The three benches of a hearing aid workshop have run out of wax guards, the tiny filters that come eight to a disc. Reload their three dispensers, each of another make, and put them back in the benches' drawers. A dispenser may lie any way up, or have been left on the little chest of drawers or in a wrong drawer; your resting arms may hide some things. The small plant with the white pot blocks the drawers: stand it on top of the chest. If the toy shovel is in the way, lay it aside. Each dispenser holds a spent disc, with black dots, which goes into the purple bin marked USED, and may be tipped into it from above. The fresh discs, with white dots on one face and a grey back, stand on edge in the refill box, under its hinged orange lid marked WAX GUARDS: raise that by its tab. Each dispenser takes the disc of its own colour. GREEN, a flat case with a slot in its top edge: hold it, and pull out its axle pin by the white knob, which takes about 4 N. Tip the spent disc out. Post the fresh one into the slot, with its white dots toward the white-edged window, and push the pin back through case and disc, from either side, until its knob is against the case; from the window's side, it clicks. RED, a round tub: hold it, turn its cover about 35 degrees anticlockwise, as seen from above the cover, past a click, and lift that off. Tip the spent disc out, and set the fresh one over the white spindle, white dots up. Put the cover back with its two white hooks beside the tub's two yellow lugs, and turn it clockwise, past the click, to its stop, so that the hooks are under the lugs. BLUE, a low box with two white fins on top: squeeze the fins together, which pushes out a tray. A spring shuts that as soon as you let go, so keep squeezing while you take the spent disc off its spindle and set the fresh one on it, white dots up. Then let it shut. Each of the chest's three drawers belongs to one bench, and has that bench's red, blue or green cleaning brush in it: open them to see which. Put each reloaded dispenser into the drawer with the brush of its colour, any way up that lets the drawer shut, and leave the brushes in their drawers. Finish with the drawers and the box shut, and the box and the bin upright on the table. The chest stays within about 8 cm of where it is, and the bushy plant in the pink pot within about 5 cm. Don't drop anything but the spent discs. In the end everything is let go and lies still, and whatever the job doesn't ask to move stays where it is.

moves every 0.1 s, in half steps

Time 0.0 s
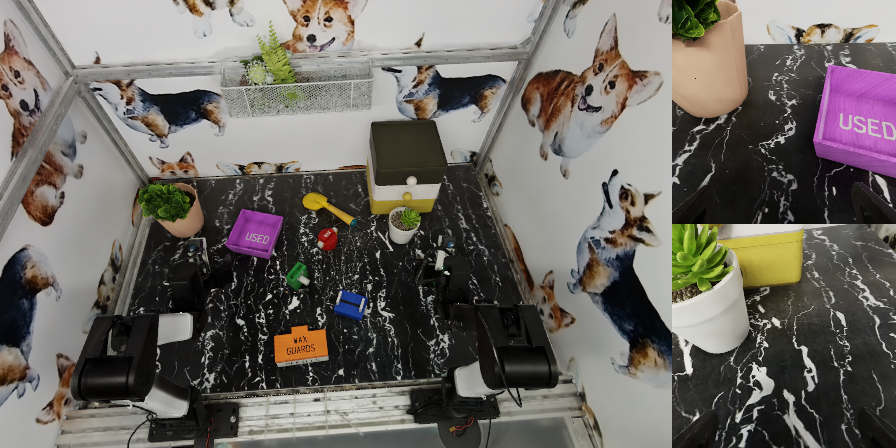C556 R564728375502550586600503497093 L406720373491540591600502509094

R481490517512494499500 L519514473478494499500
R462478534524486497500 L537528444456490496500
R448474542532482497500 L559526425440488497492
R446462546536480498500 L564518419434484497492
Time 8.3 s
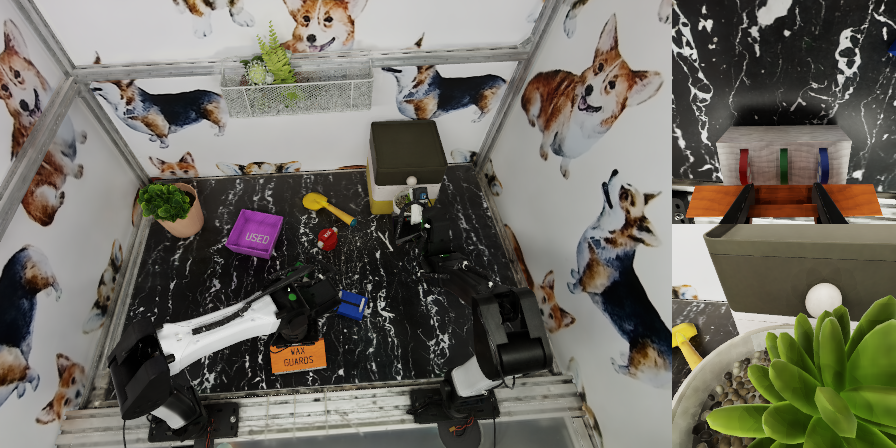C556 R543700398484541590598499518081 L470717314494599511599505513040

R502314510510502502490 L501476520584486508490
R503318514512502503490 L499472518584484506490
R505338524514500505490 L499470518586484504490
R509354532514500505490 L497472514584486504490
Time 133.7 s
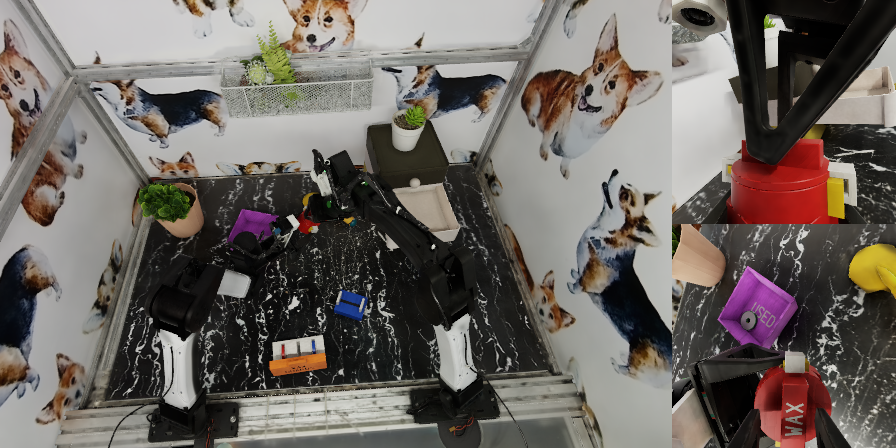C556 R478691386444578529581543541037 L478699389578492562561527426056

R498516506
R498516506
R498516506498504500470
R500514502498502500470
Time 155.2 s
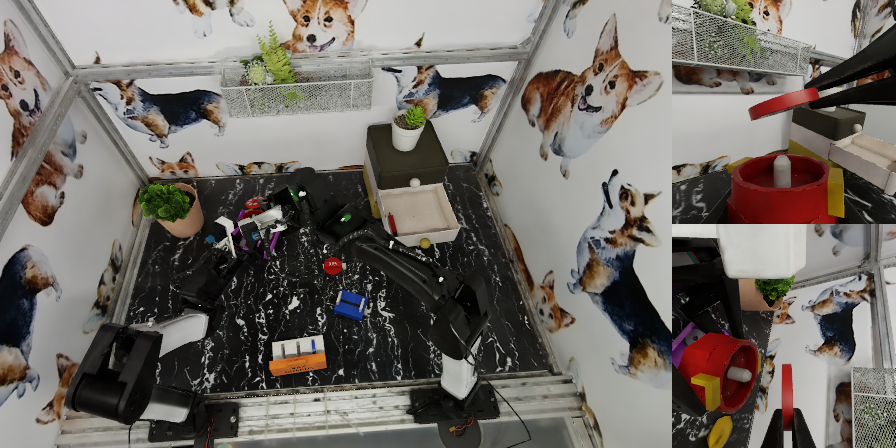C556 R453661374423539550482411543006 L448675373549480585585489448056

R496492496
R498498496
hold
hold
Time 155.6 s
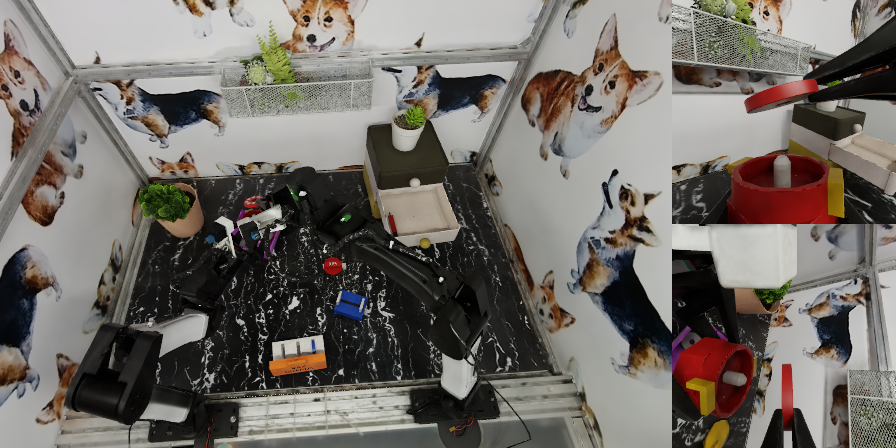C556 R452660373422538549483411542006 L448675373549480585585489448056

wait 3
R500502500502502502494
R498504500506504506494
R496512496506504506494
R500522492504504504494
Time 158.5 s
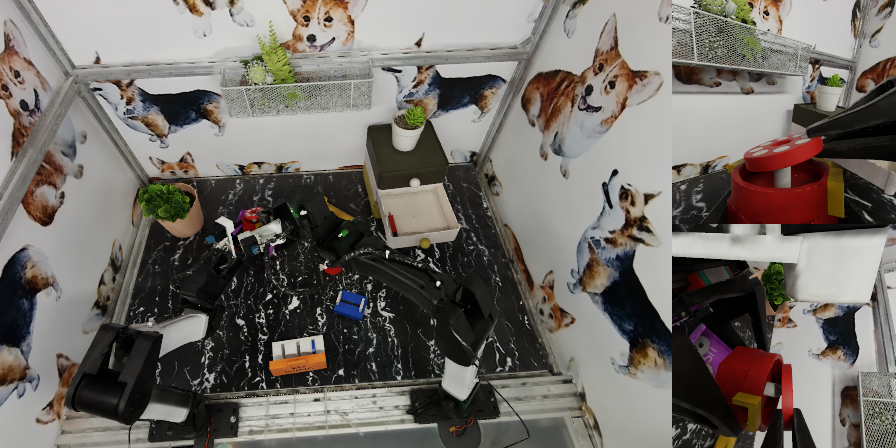C556 R451668370422537550484410541006 L448675373549480585585489448056

R498514496
R500508498
R500508498
R500508498
R500508498
R500508498
R500508498
R500508498
R500508498
R500508498
R500506498
R500508498
R500508498
R500502500
R502498502
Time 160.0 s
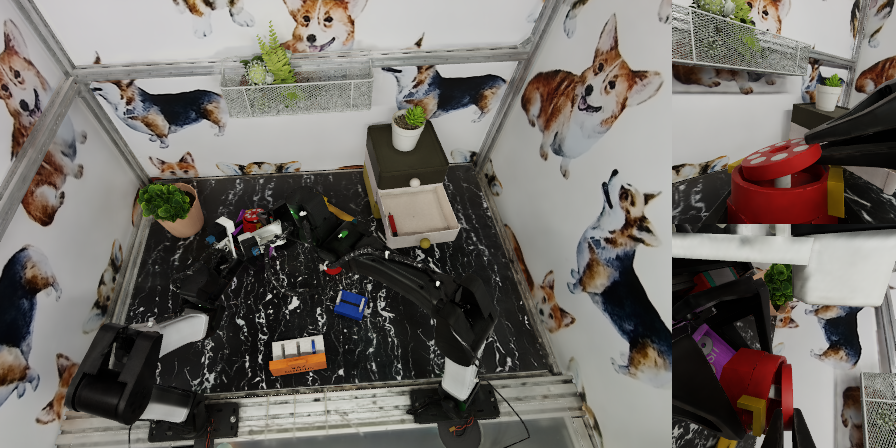C556 R451668370422538550483411542006 L449675372549480585585489448056

R502488506
R500474510502500502494
R499472512
R497474514506500504494 L496504504
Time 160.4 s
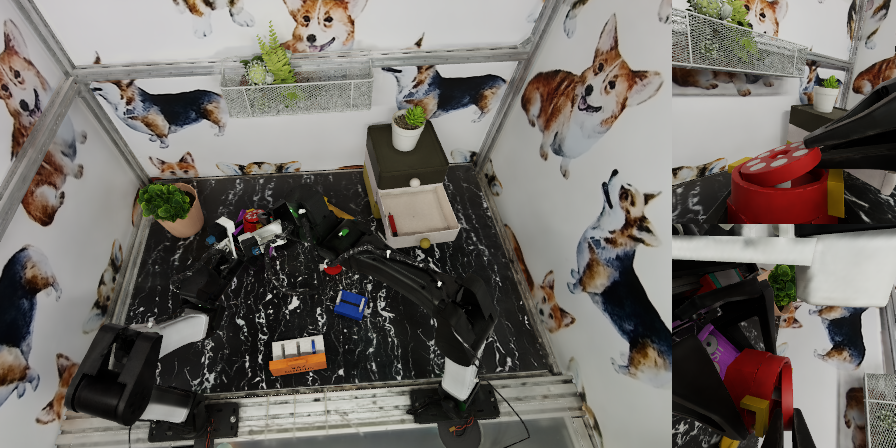C556 R452668369422540549481412543006 L449674372550480584584489447056

R495482512504500504494 L496506504
R495482512506500504494 L498506504
R493482512506500504494 L498506504
R495482512506500504494 L496506504
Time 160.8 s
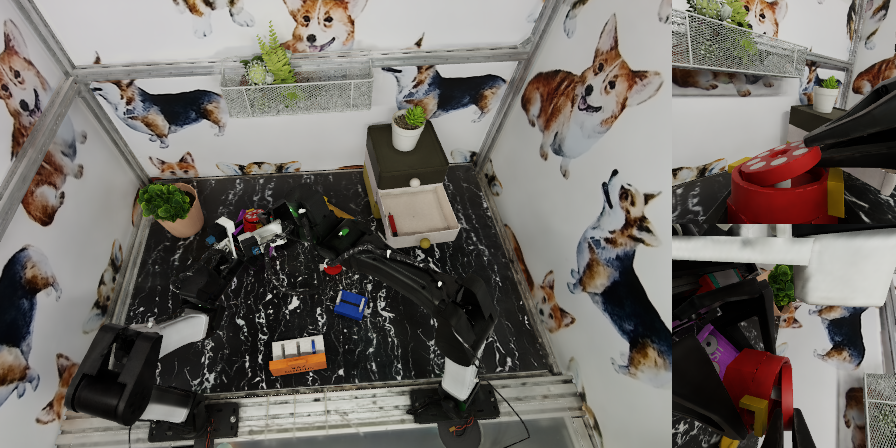C556 R452667369422540549482412543006 L449674372550479584584489447056

R494484510506500504494 L498506504
R494490508 L498508504
R496500506 L500506502
R496504506 L502506502
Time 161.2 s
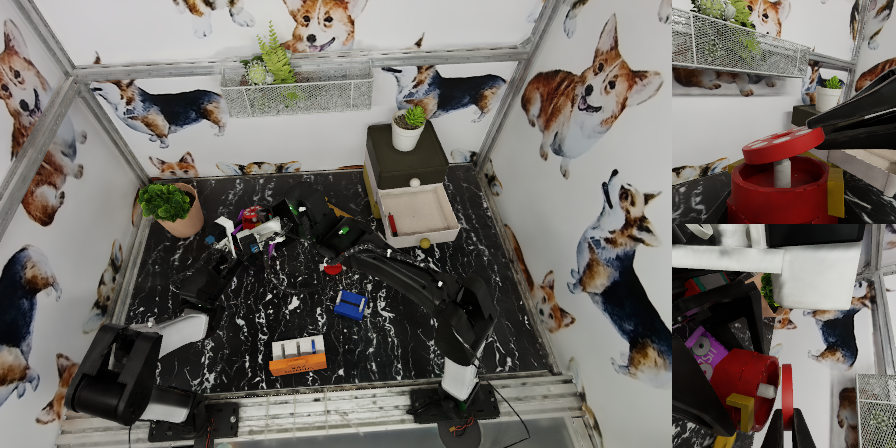C556 R451665370422538549483411541006 L448674372549480585585489448056

R498502504 L502506502
L502504500
L502504500
L502504500
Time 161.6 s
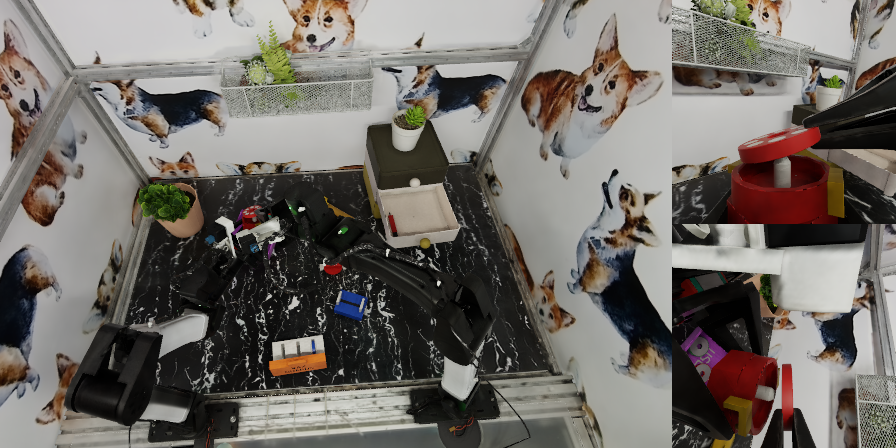C556 R451665370421537549483410541006 L448674372549480585585489448056

L502504500
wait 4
R502506502
R504510502498502498494
R504510502
R502510500
R502510500
R502510500
R502510500
R502510500
R502510500
R502510500
R502510500
R502510500
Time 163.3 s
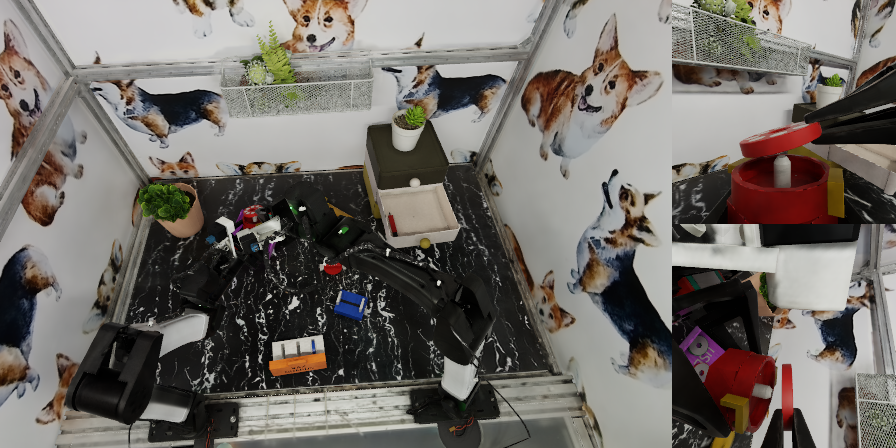C556 R451666370422537550483410541006 L448675373549481585585489448056

R502508500
R502506500
hold
hold
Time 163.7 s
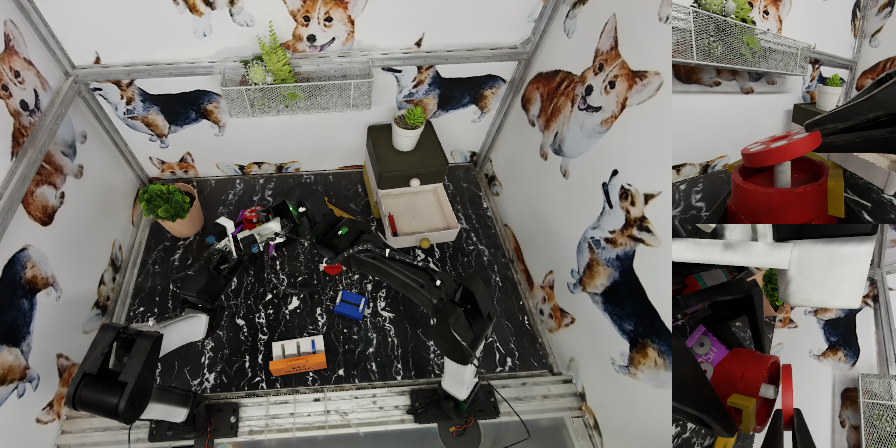C556 R451667370422538549482411541006 L448675373549481585585489448056

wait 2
R500504498498498500494
R500508496
R500512494496498498494
R500514496
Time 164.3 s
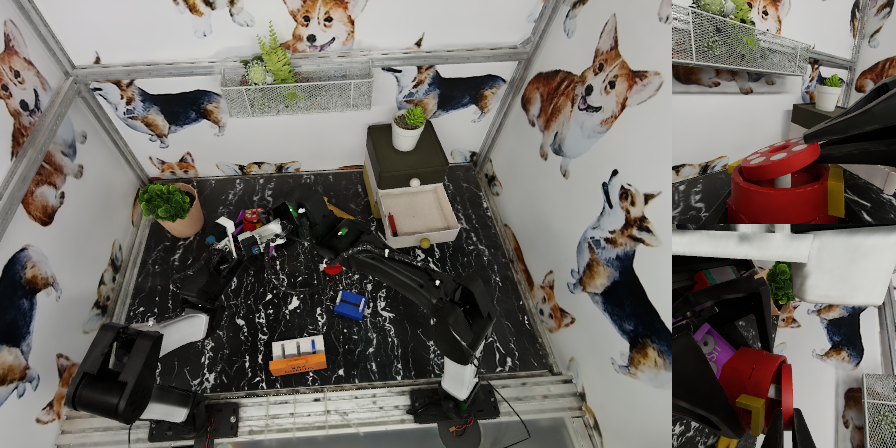C556 R451668370422539549482411542006 L448675372549480585585489448056

R500506496
R500506496
R500504496
R500504496
R500504496
R500504496
R500504496
R500504496
R500504496
R500504498
R502502498
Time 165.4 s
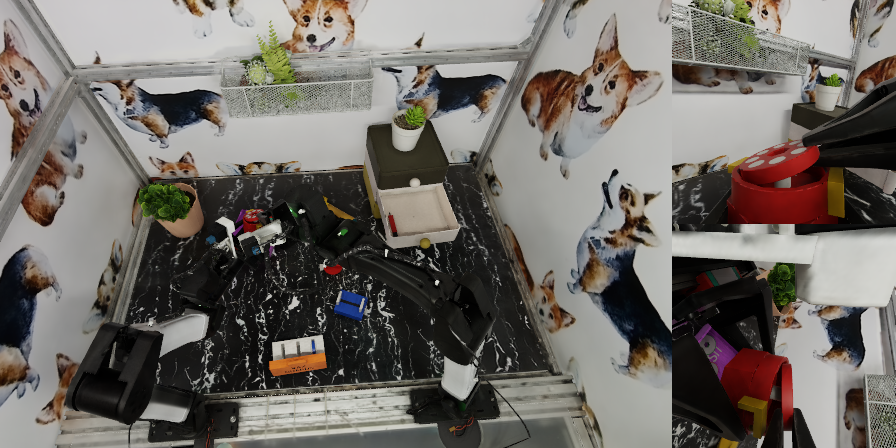C556 R451669370422539549482411542006 L449675372549481585585489448056

hold
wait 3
R502494500
R502488502498500498494
R504482510
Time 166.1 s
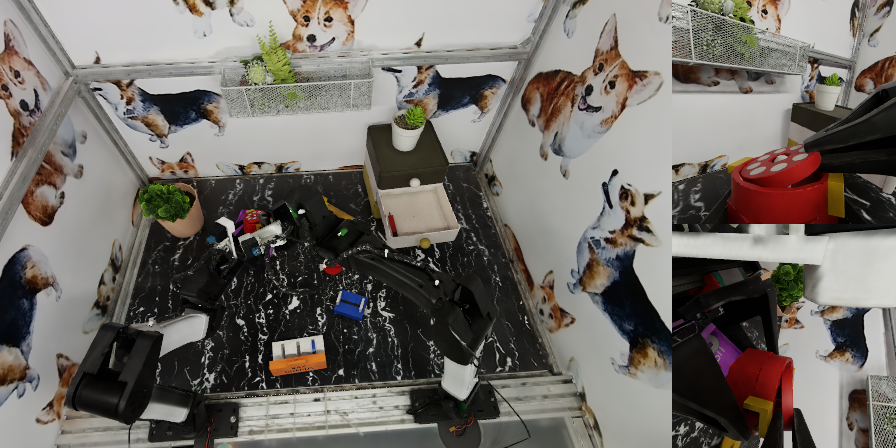C556 R451669369422541548480412543006 L449675372550481584584489448056

R501474518502502502494
R499476518
R499480518 L498502504
R499480518 L498502504
R499480518 L498502504
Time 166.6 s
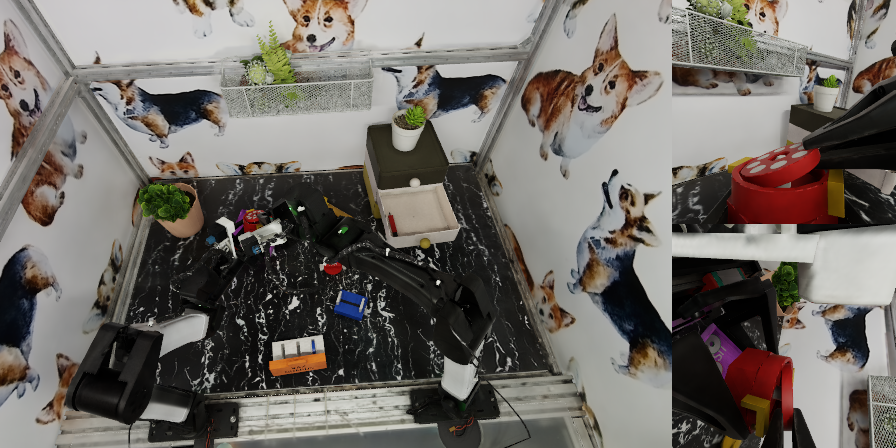C556 R451668369422542547480413544006 L449675372550480584584489447056

R499480518 L498502504
R499482518
R499486512
R498492506
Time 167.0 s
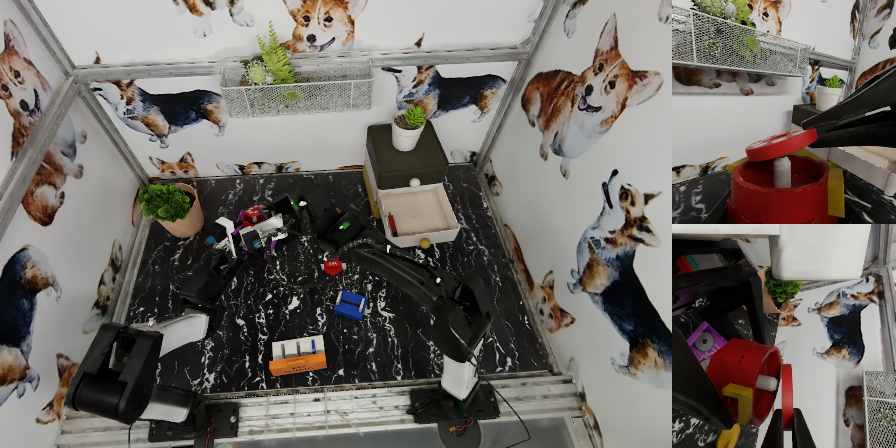C556 R452667372422540548481412544006 L448675372549480585585489448056

R494496498
R492494496
R494494496
R496494498
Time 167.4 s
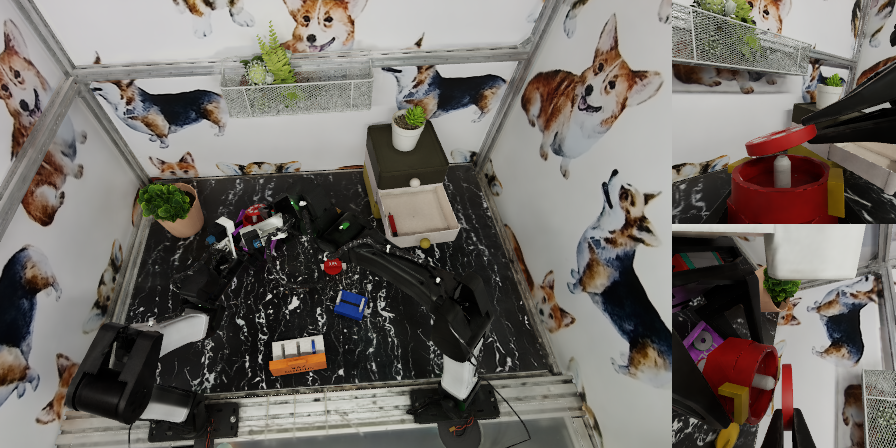C556 R452667372423540549482412543006 L448675373549481585585489448056

R498496500
hold
hold
hold
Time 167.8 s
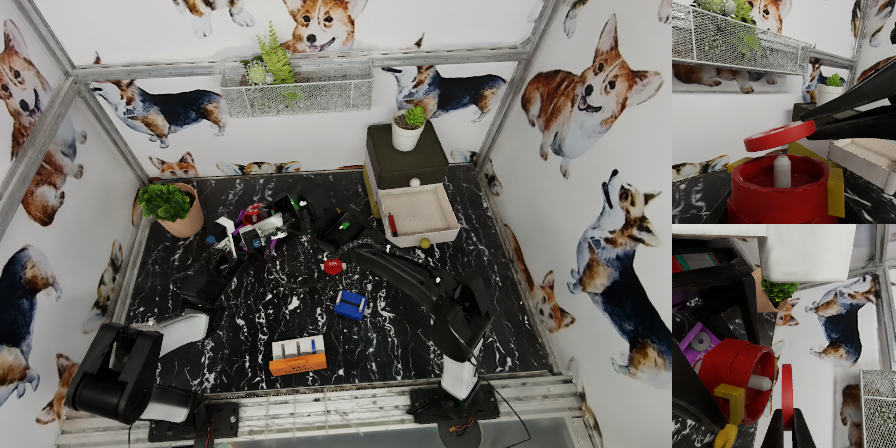C556 R452666372422539549482411543006 L448675373549481585585489448056

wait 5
R496502494500498498494
R494504490
R494504490
R494504490
R496504492
R498504494
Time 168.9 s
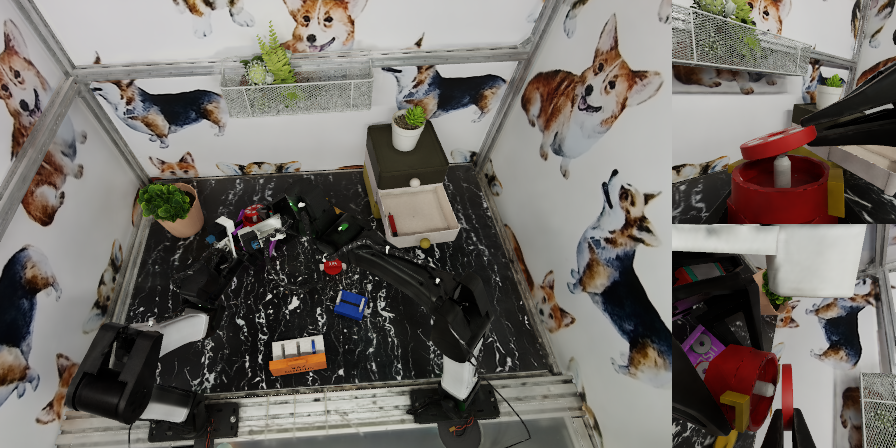C556 R451666371422539549482411543006 L448675373549480585585489448056

R500504496
R500504498
R500504498
R502504498
R502504498
R502504498
R502504498
R502504498
R502504498
R502504498
R502510496496498498494
R500516492
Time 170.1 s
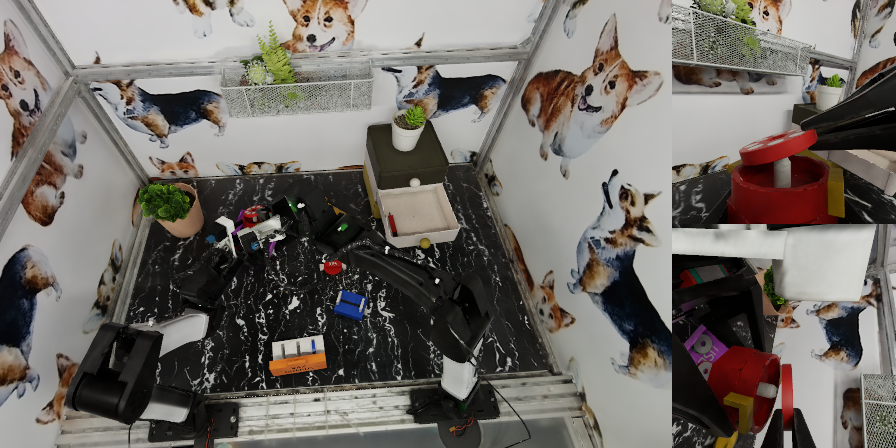C556 R451667371422540548481412543006 L448675373549480585585489448056

R500520492496498496494
R500520492496498496494
R500512494
R502510496
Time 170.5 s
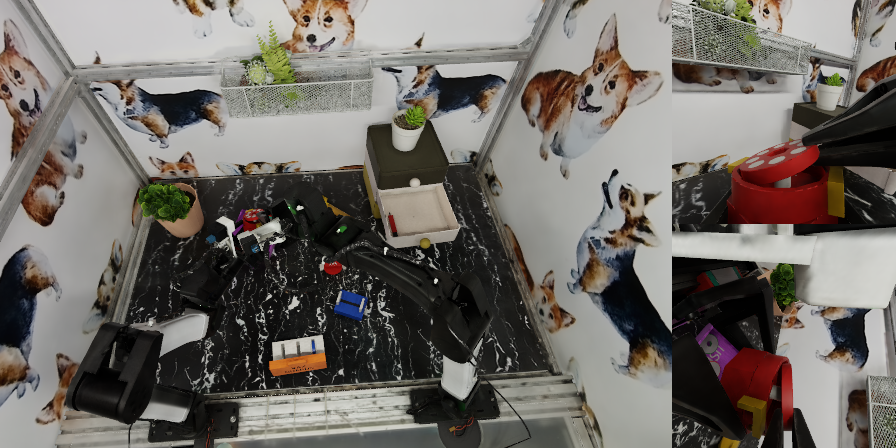C556 R451669370422541548480412543006 L448675373549481585585489448056

R502508498
R502506498
R502504498
R502506498
R502504498
R502504498
R502504498
R502504498
R502504498
R502504498
R502504498 L500496498
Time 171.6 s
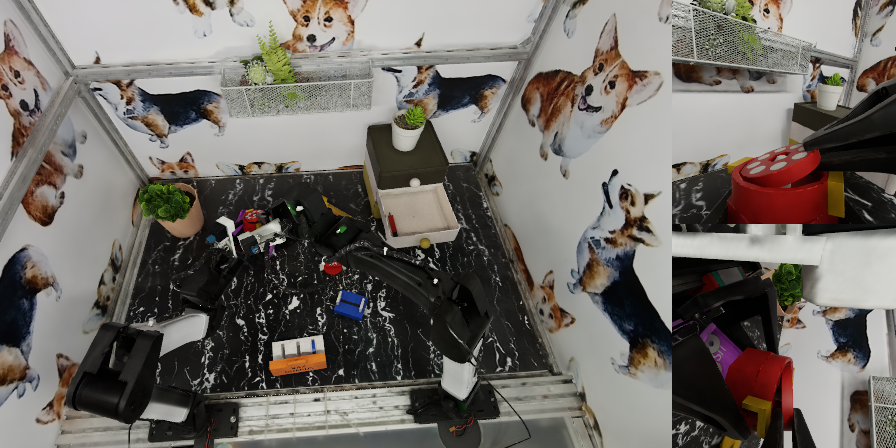C556 R451670370422542547479413544006 L448675373549481585585488449056

L500496498
L500496498
hold
R504496500498500498494
R504492500
R502476506500500500494
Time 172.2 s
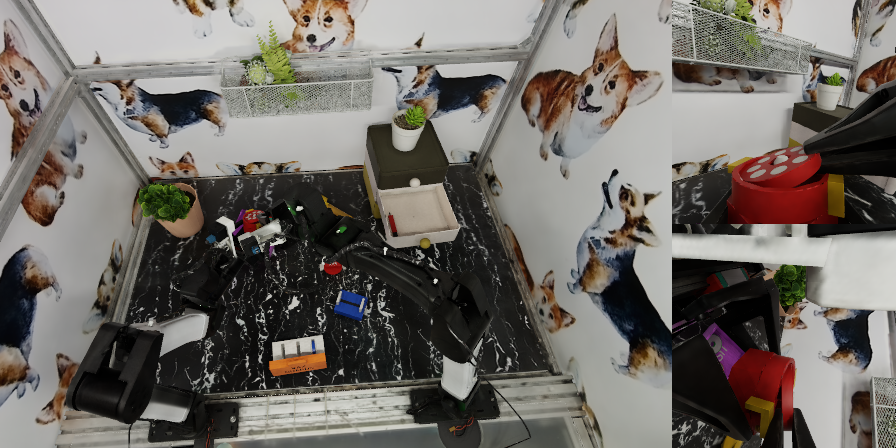C556 R451670370423543547479413544006 L448675373549481585585489448056

R500460510502502504494
R498454510504502510494
R496454510507504514494
R498464506507504514494 L498508502
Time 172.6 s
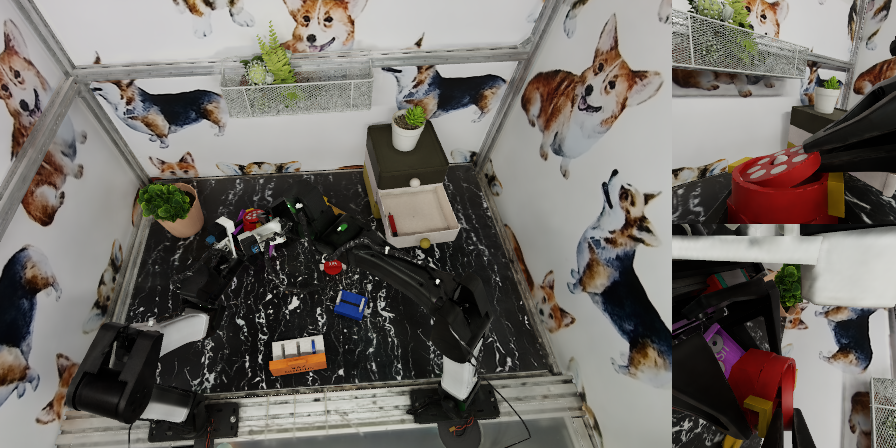C556 R451668369423544546478413545006 L449674372550479584585489448056

R502472500505504514494 L498508502
R502472502505504514494 L498508502
R504470502505504512494 L500506500
R502470504504504510494 L498506502
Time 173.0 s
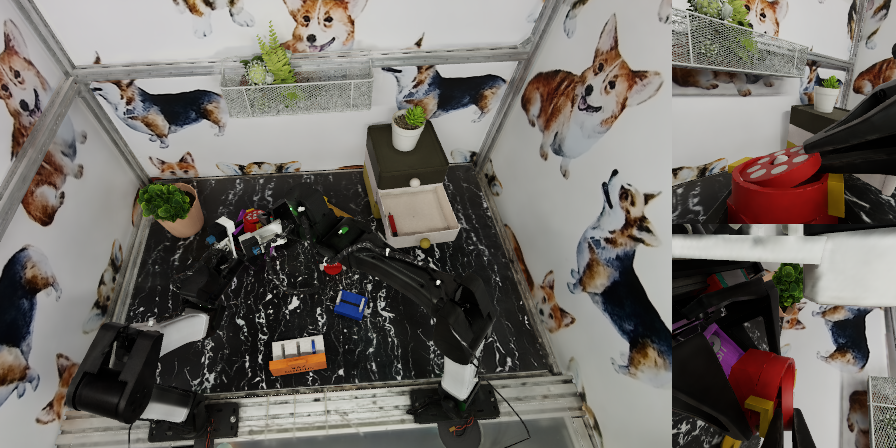C556 R452669369422541547480412544006 L449674372550480584584489447056

R502470504504504510494 L498504502
R502468504504504510494 L498504502
R502468504504504510494 L498504502
R502468502504502508494 L498504502
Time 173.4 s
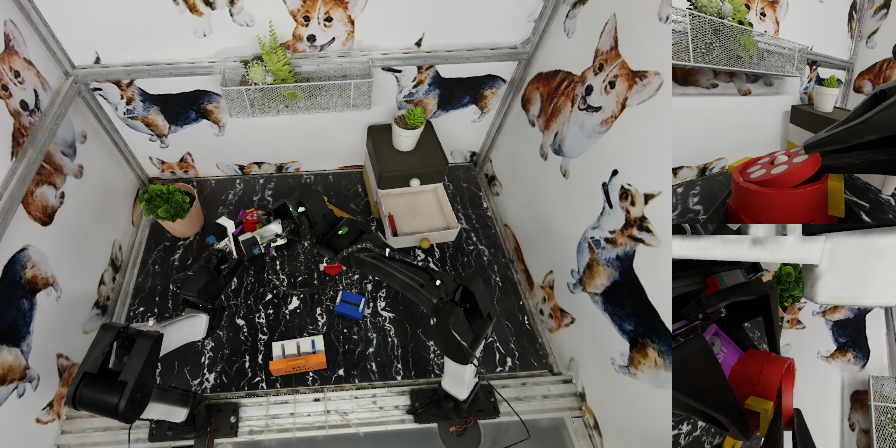C556 R452669369422541547480413544006 L449674372550480584584489447056

R500470502504502508494 L498504502
R500470502506502508494 L498504502
R500470502506502508494 L498504502
R500472502506500506494 L498504502
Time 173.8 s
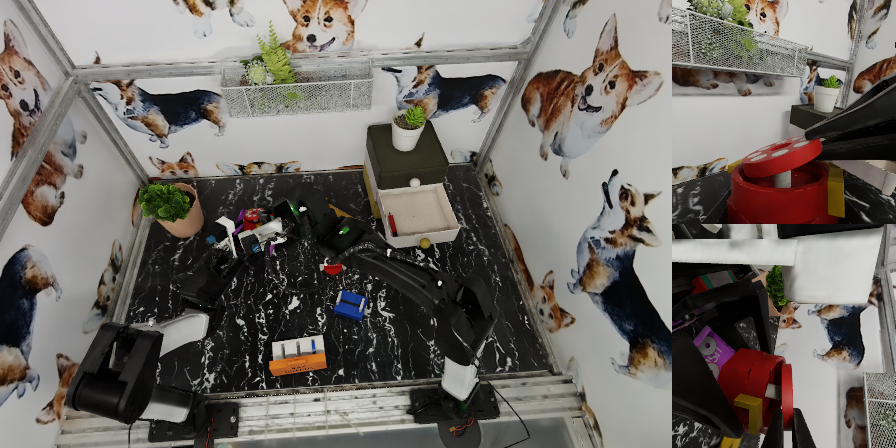C556 R452666369421538549483411543006 L449675372550480584585489448056

R500484500 L498504502
R496502502
R494514502
R494516502
R496516502
R496516504
R496514502
R496514502
R496514502
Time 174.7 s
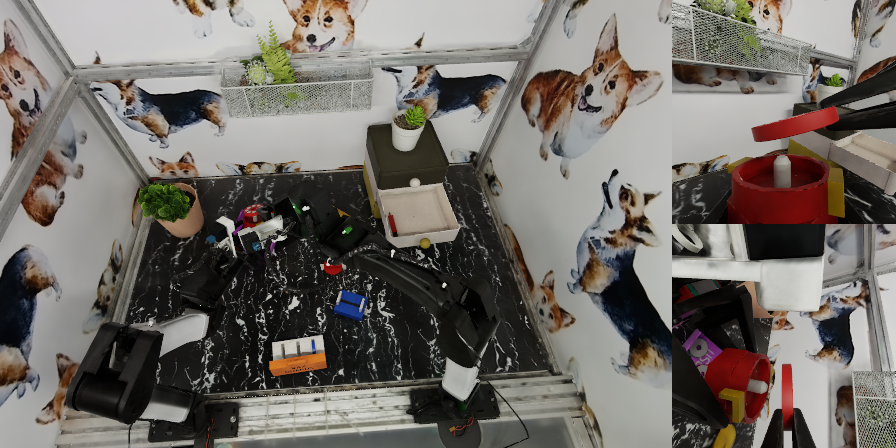C556 R452663369421536549485410542006 L448675373549481585585489449056

R496512502
R498508500
hold
hold
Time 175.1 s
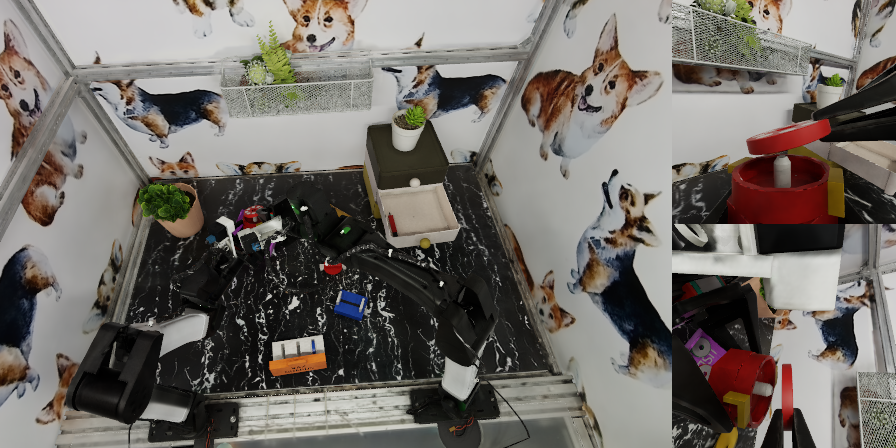C556 R452665370421537549484411543006 L448675373549481585585489449056

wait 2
R500504502
R498510508498502498494
R498510508
R500508508
R502508504
R502506504
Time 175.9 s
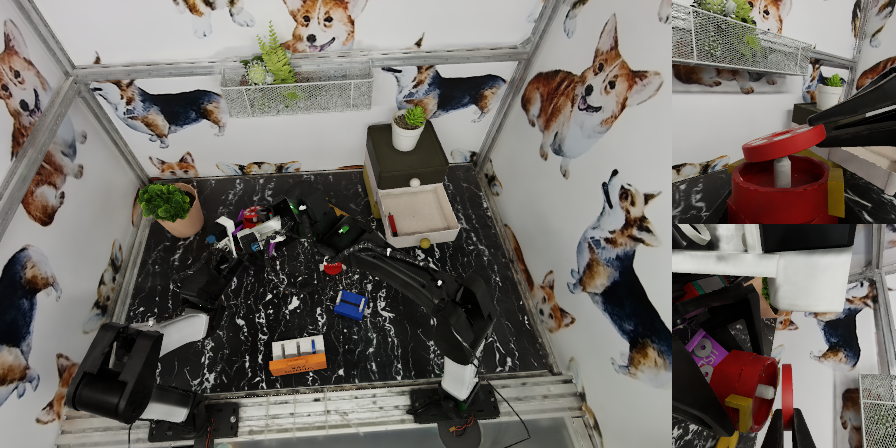C556 R451666370421538548483411543006 L448675373549480585585489449056

R502504504
R502504504
R502504504
R502504504
R502504504
R502502504
R502502504
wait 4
R500506498
R500510496498500498494
R500516494
R500522494496498498494
R500520492
R500520494
R500518494
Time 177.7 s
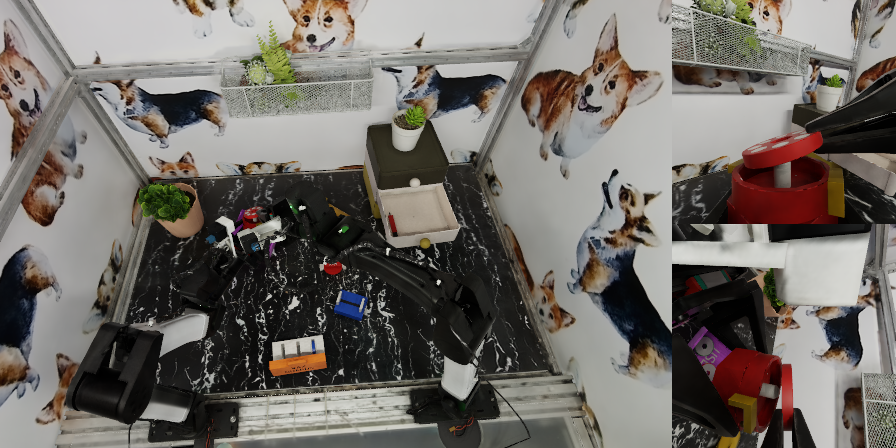C556 R451666370422539548483412543006 L448675373549480585585489448056

R500518494
R500518494
R500518494
R500512496
R500506496
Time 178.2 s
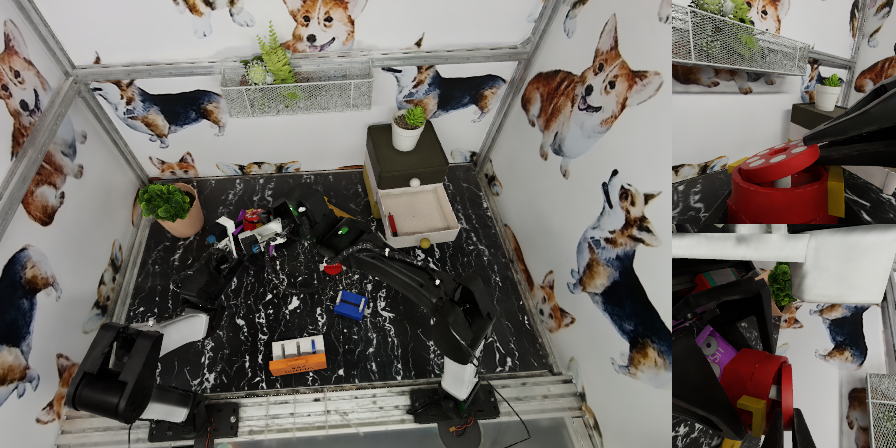C556 R451668370422540548482412544006 L449675373550480585585489448056

R500502496
R500502496
hold
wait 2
R502500498
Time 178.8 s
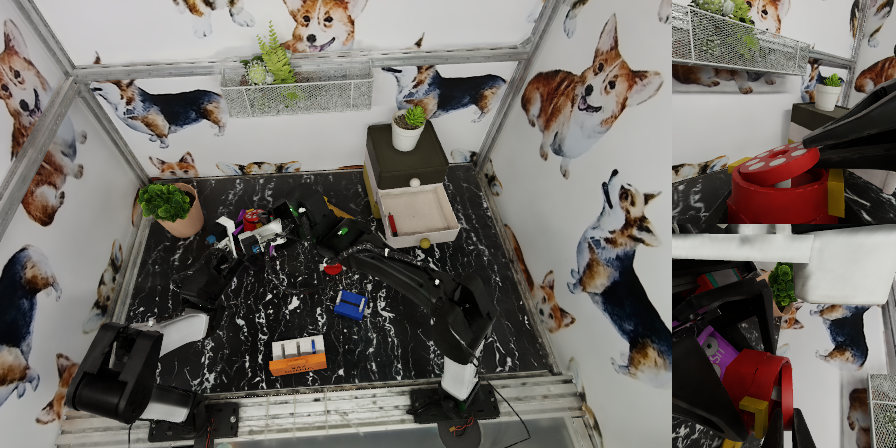C556 R451669370422540548482412544006 L449675373550481585585489448056

R500496500
R502496500500500500514
R500496498500500500506
R500496500
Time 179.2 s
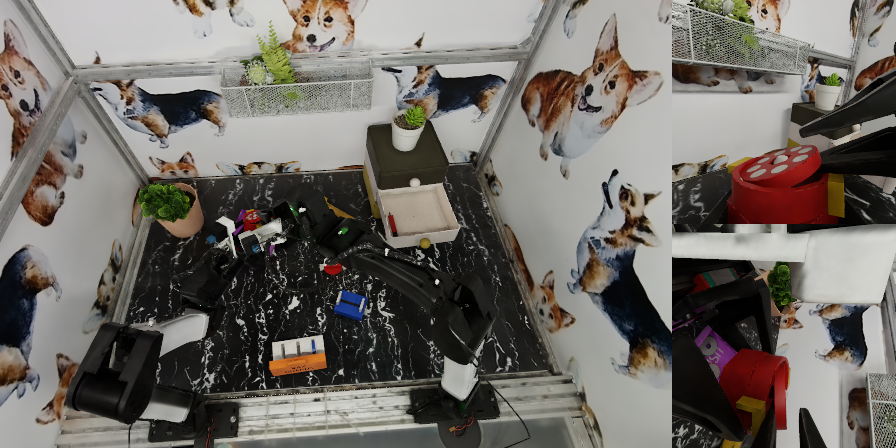C556 R451669370422540548482412544014 L449675373550481585585489448056

hold
R502494500
R500496498
R500496498
hold
R502498498
R508494494
R515492489
R525488483500500498500
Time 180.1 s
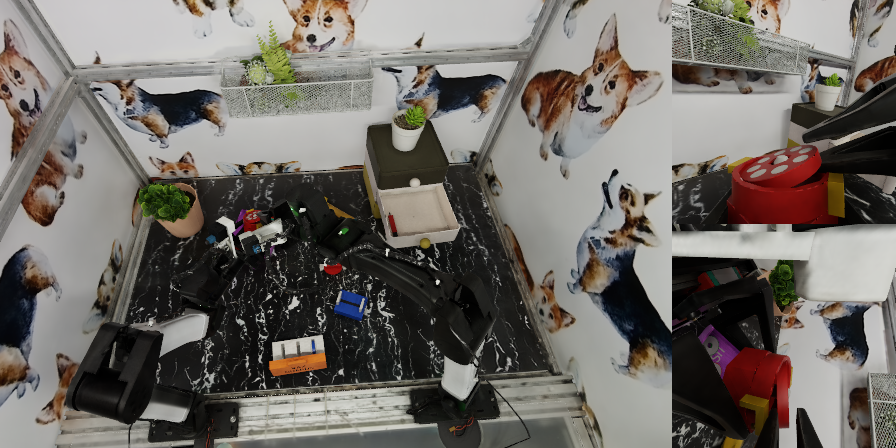C556 R452669370422540548482412545012 L449675373550481585585489448056

R531484477
R537480476
R539474476
R529476485
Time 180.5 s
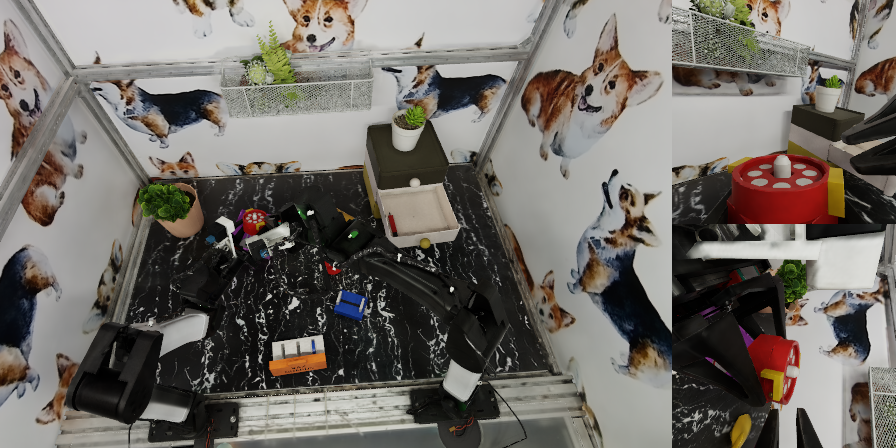C556 R457667366423542548481413546012 L449674373549480585585489448056

R516478493
R506486496504498504500
R504490498
R502490498
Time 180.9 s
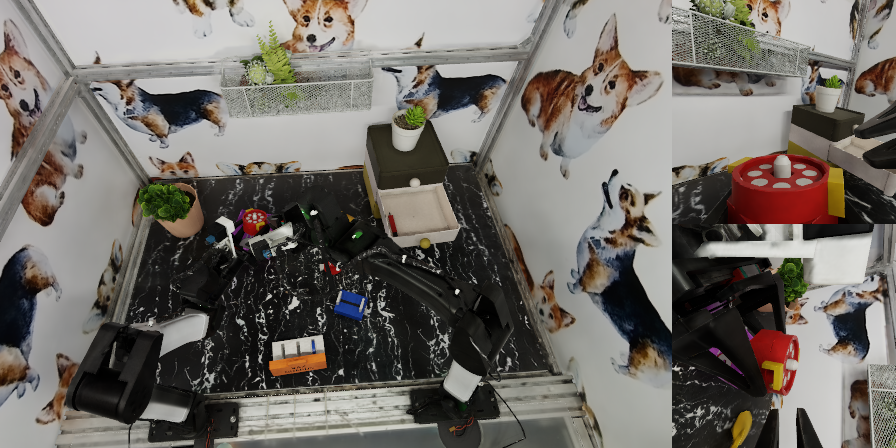C556 R458667365423543547480413546012 L448674373549480585585489448056

R502484500504498504500
R502484498506500504500
R502484498506500504500
R500486500506500504500
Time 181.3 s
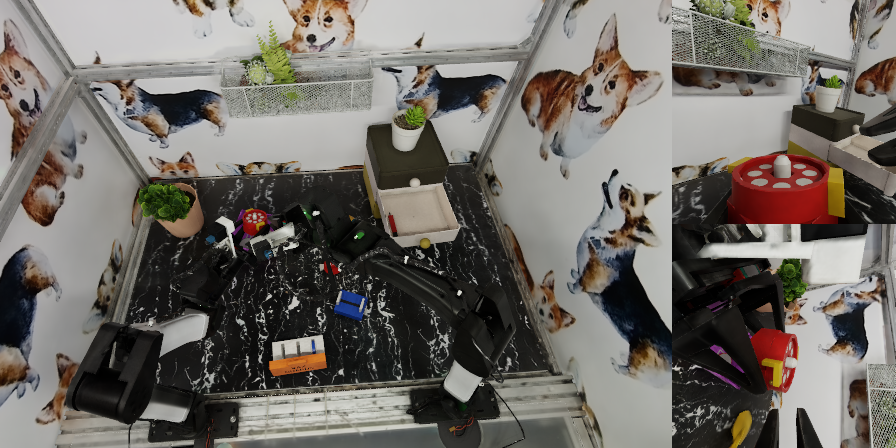C556 R459666365422542547481413546012 L448674373549480585585489448056

R498488502
R498496502
R498500502
hold
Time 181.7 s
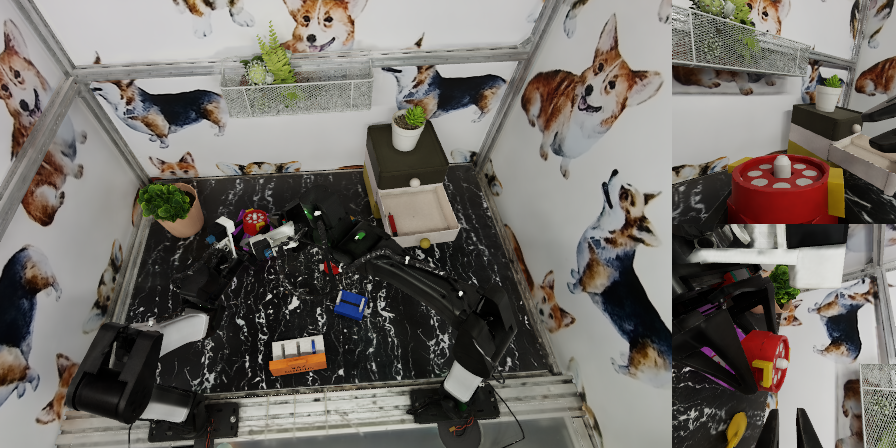C556 R458664365422540548483412544012 L449675373549480585585489448056

hold
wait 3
R514544503480504493500
R528584503460506488500
R550628506441510481508
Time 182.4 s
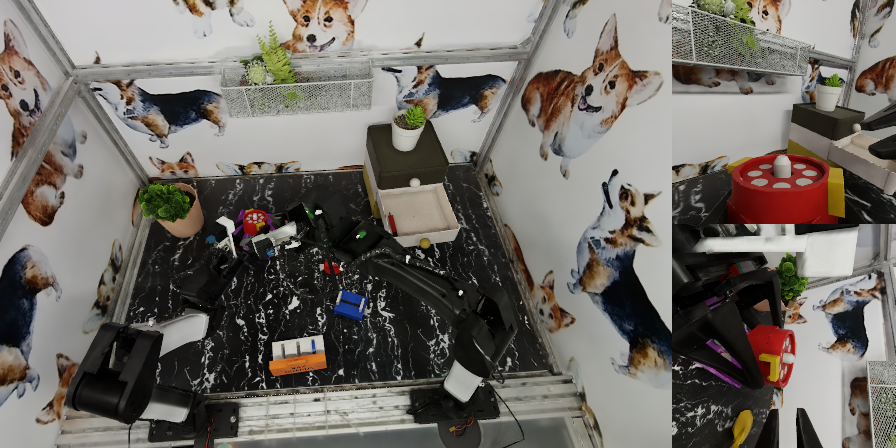C556 R461668366423544547482415549013 L449675373549480585585489448056

R564658507427514477508
R570668501421516474505
R570670493417516476500
R573660489417516476508
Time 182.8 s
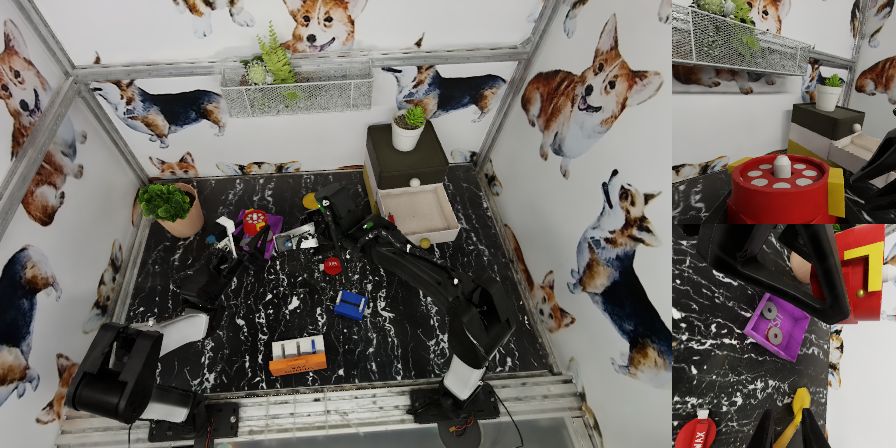C556 R472687369433564537480436574021 L449675373549480585585489448056

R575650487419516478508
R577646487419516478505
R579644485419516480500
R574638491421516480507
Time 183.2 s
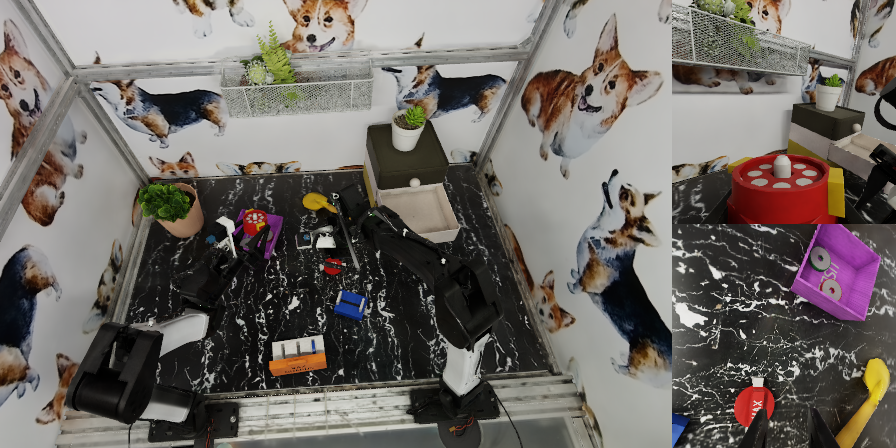C556 R486708371443580519484467593029 L449675373549480585585489448056

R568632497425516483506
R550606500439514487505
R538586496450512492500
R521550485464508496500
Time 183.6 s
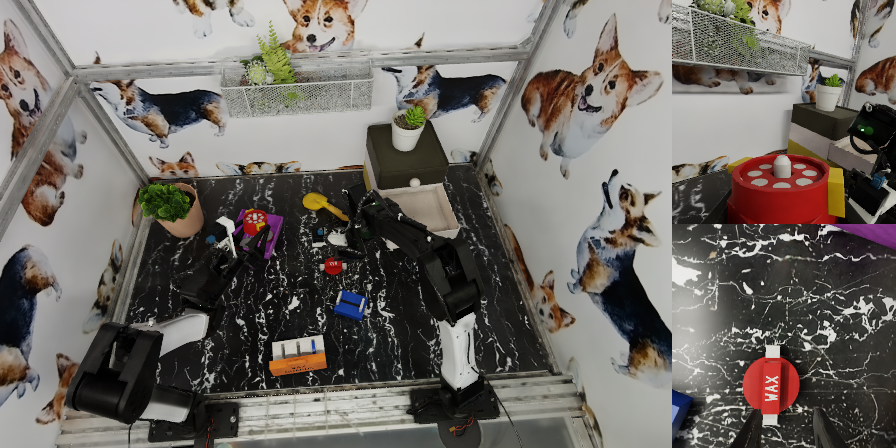C556 R495724374450587503490491599035 L449675373549480585585489448056

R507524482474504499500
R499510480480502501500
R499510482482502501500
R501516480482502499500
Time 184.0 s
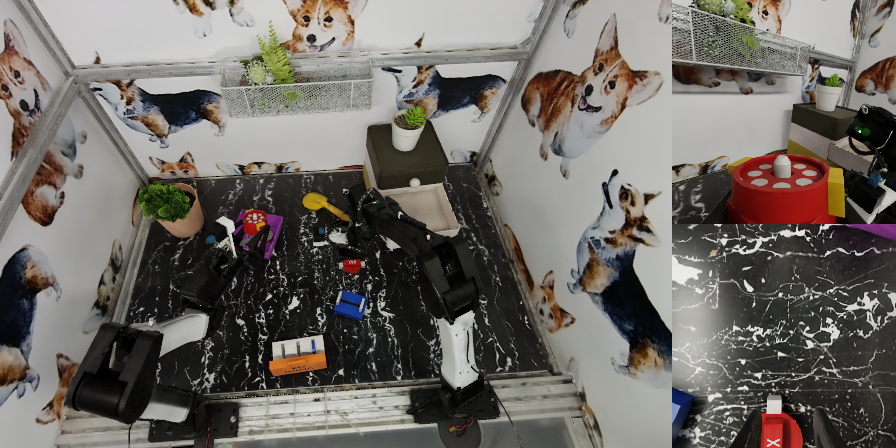C556 R495724374450587501491493599035 L449675373549480585585489448056

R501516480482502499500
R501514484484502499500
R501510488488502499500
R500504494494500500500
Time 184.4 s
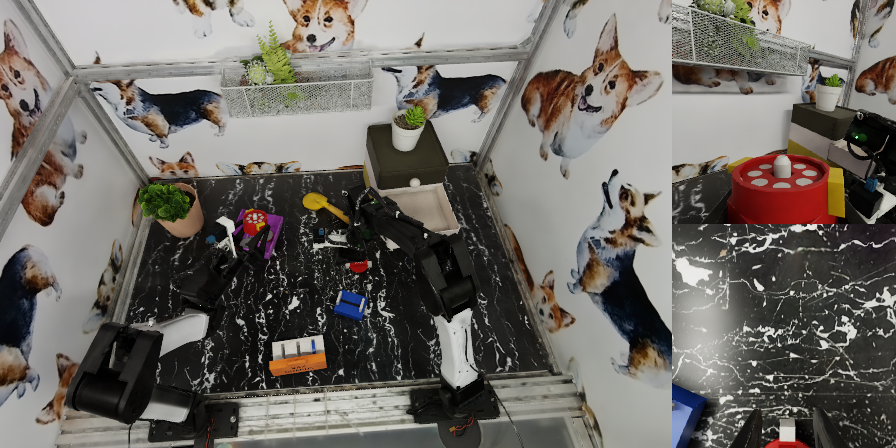C556 R495726372451587495492500600035 L449675373549480585585489448056

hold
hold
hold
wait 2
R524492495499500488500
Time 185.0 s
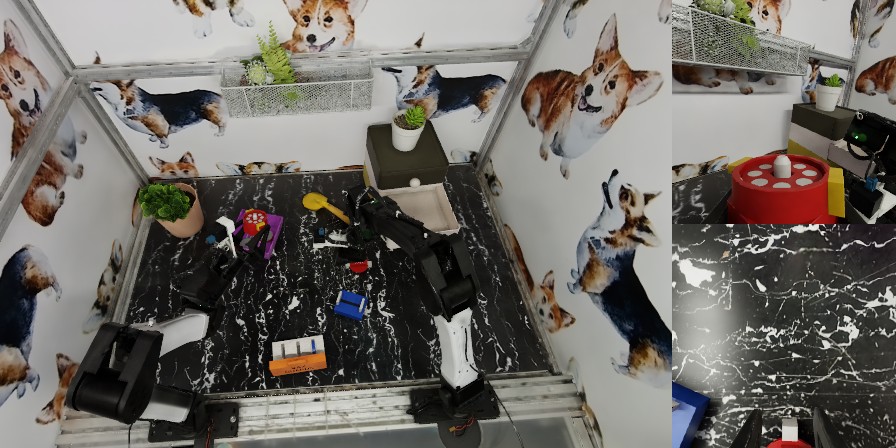C556 R495726372450587495492501600035 L449675373549480585585489448056

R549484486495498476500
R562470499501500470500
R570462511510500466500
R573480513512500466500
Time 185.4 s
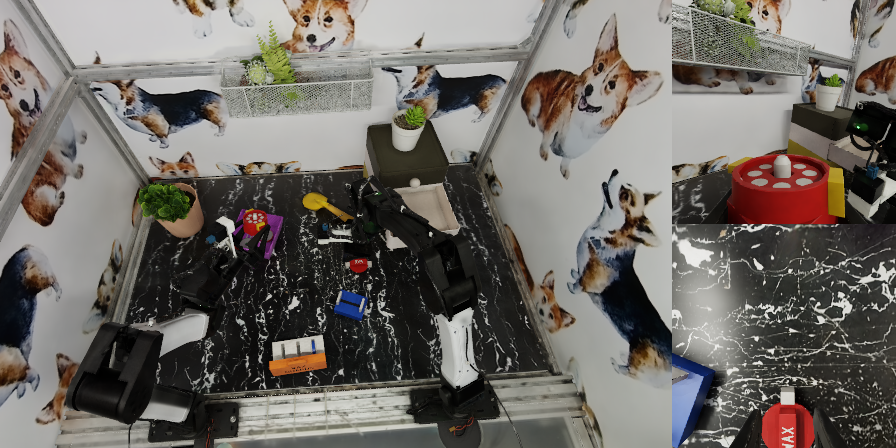C556 R501722373459591495493502600035 L449675373549480585585489448056

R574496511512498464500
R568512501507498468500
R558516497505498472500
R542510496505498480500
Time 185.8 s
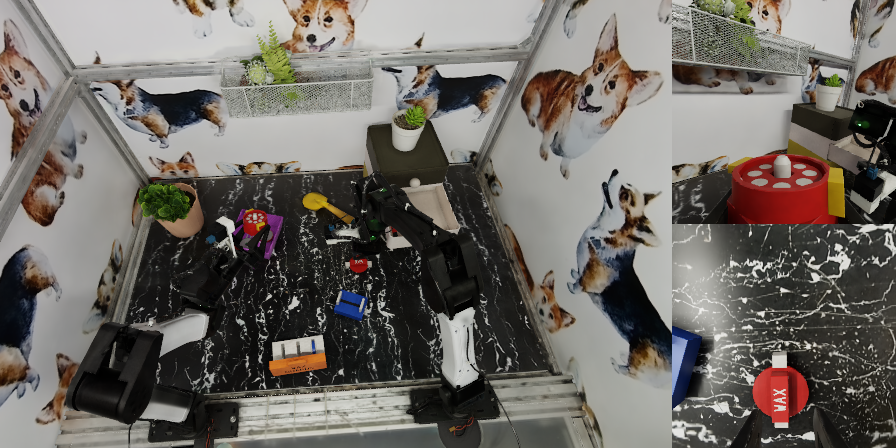C556 R509723375470595498495501600035 L449675373549480585585489448056

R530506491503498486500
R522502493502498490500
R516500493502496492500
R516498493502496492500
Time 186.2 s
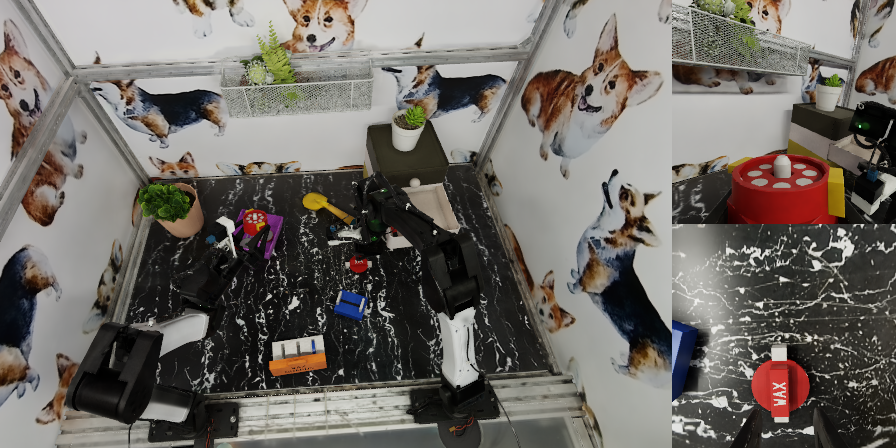C556 R510724375471596498495501600035 L449675373549480585585489448056

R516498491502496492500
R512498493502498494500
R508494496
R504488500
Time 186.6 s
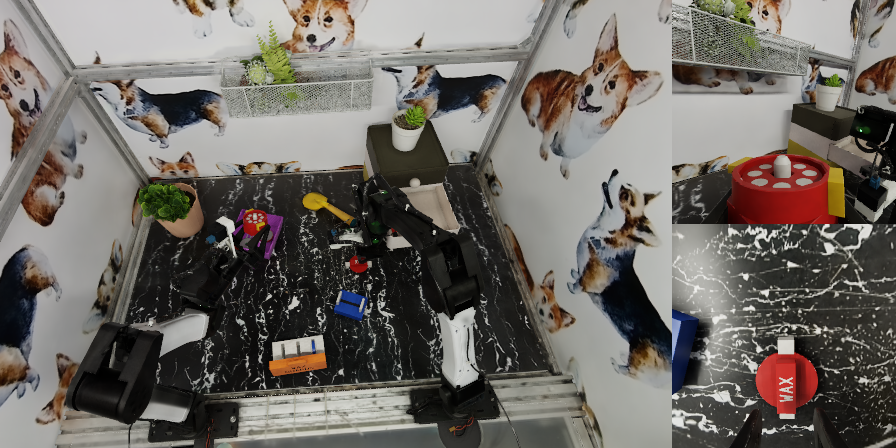C556 R513726374475597497494502600035 L449675373549480585585489448056

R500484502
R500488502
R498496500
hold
